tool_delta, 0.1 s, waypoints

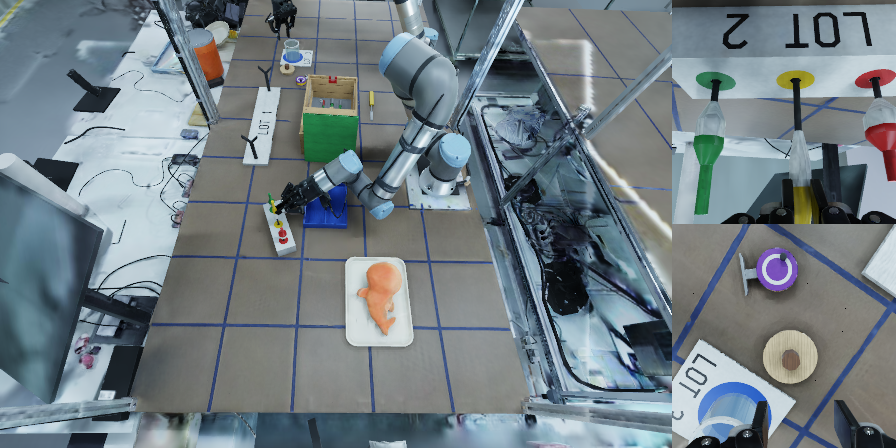R -237 825 1523, -1 100 0, -83 -1 -55, 46. L -173 866 533, -81 49 -31, 36 0 -93, 15. Camera 1014, 3 87 48, 100 -3 0

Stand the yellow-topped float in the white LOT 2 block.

R500500500500500500501 L506499503500500500485
